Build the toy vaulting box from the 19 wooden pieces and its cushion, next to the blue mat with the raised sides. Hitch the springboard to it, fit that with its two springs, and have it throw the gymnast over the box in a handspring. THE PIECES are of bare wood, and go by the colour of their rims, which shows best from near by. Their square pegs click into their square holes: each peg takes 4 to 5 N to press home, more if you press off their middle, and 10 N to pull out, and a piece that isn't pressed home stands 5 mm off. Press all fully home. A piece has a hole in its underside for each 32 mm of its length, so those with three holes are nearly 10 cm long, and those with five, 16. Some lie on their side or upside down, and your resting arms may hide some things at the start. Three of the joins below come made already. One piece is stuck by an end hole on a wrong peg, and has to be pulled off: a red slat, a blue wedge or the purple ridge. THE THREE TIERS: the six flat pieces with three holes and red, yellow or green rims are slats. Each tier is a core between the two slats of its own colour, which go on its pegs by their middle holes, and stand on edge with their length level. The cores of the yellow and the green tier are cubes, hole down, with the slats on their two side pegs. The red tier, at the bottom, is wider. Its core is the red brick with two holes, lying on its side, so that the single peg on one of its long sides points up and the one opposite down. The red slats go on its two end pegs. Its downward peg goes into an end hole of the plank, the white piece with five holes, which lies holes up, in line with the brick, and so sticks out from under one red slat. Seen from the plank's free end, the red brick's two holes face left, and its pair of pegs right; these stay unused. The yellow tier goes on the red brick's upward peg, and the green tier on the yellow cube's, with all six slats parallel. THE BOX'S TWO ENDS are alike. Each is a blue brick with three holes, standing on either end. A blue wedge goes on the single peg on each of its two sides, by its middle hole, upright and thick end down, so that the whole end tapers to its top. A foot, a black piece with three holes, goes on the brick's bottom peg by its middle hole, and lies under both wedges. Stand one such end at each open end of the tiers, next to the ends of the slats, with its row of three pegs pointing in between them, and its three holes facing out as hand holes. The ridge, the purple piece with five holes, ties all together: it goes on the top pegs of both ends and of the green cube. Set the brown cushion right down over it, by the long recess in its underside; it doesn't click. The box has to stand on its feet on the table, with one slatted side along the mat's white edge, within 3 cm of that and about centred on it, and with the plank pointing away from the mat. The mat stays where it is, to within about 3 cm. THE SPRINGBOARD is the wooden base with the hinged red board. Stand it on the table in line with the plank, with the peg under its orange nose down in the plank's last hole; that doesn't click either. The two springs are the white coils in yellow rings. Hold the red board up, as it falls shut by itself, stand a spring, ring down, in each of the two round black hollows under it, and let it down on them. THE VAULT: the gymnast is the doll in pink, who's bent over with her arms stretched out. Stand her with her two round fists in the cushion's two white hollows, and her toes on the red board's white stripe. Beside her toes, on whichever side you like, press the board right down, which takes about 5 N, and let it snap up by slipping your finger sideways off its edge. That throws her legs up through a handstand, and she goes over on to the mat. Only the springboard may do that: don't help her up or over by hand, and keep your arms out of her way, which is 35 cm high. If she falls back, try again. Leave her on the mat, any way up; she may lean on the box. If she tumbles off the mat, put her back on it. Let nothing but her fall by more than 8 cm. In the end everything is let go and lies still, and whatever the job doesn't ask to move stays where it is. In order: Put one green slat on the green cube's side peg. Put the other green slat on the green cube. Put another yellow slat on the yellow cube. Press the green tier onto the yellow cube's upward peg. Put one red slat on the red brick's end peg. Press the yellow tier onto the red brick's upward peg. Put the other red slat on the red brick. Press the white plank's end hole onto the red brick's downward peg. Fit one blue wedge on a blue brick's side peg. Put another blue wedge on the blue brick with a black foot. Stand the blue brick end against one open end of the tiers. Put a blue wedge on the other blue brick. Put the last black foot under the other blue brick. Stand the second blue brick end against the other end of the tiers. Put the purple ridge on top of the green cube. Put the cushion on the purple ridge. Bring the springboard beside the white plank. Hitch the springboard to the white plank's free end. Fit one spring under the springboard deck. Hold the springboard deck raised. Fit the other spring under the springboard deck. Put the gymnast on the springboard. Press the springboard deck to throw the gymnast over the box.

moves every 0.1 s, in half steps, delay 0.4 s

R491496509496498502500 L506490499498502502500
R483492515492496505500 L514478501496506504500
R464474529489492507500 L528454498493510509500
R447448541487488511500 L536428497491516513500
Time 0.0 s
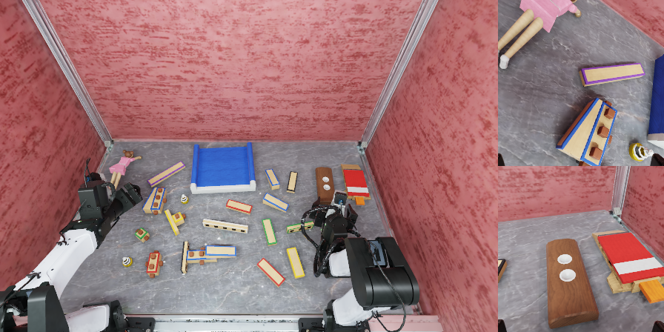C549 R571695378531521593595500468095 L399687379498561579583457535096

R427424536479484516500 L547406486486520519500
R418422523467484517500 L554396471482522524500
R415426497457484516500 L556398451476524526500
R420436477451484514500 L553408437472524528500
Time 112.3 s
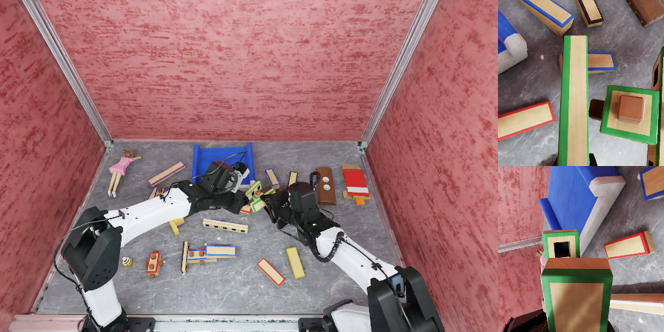C549 R511681372444552565529585457030 L497688375557574535576469442015

R460484481503480510490 L568482476504522482490
R460484481503480510490 L568482476504522482490
R460484479503478510490 L568482478504522482490
R468462497513484511490 L559506461495524488490
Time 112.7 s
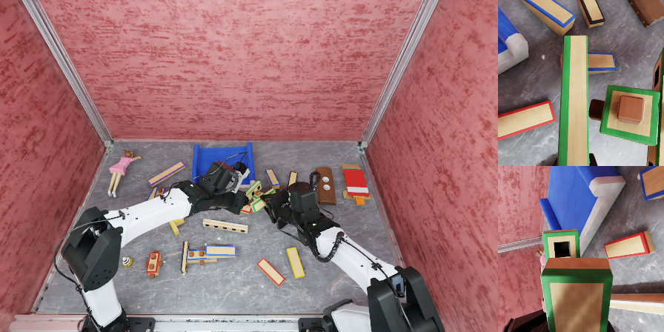C549 R511681372444552565529585457030 L497688375557574536576470443015

R475440512523490512490 L548532446486524495490
R475436514523492512490 L545536444484524497490
R473434514525492512490 L545536444484526497490
R475434514525492512490 L547536444484526497490
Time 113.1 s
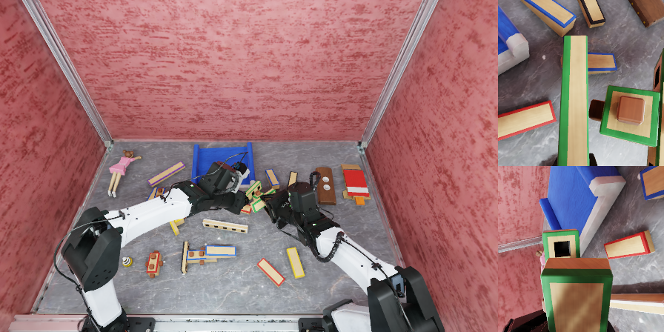C549 R511681372444552565529586457030 L497688375556574536577470443015

R470450505517488511490 L550522454485534483490
R468464497511484511490 L555508463485540469490
R472470496511486509490 L553508463485546463490
R476476496509488507490 L551508464484550459490
R482486496504490506490 L551510464486550459490
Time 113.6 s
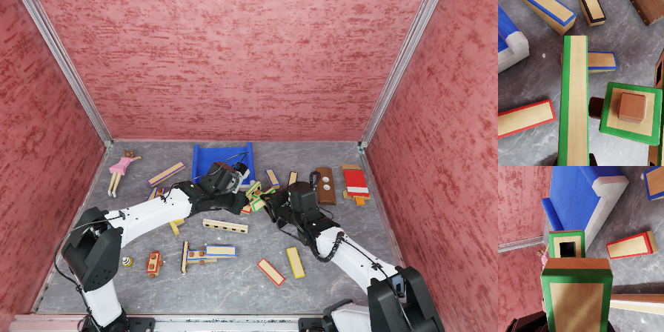C549 R511680372444551565529586458030 L497689375556575536577470443015

R486492495502492504490 L549508464486550459490
R492506495498496500490 L554492453493548462490
R497516494496498498490 L560476445497546466490
R497520494494498497490 L559472443502540472490
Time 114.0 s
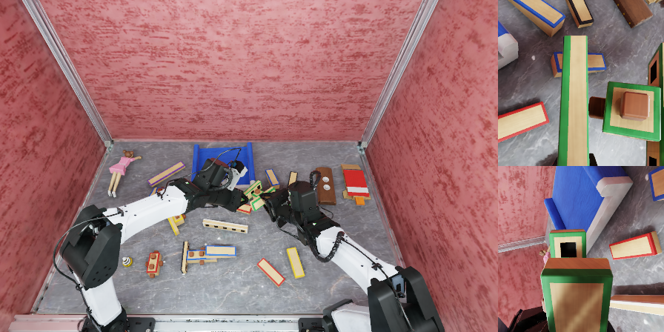C549 R511679372444550566529586459030 L497688376567569527568458440015

R497522492494498497490 L563466436498542472490
R497522492494498497490 L568460432495544470490
R495524492494498497490 L570456428493546470490
R495524492494498497490 L574452425491548469490
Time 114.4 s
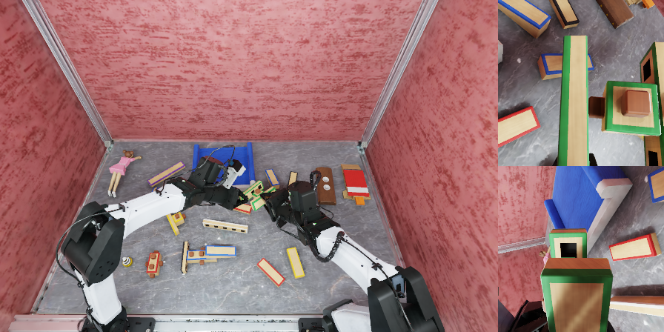C549 R511679373444550566529586459030 L497689376572566522562452438015

R495524492494496497490 L574452423491548469490
R495524492494496497490 L576452425501544468490
R495524492494498497490 L578454427513540465490
R495524492494498497490 L576454427511548459490
R495524492494498497490 L570456426504554453490
R493520493494496499490 L568448428503556466490
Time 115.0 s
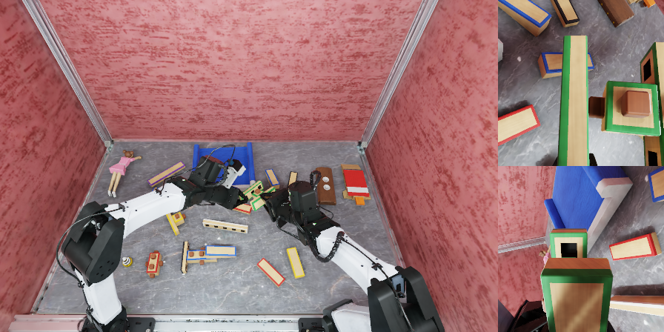C549 R511679372444550566529586459030 L497688376572566521563452439015

R491520493494496499490 L566446428504558478490
R493520493494496499490 L570446426502552476490
R493520493494496499490 L572448426499544470490
R495524492494496497490 L574452425499542466490
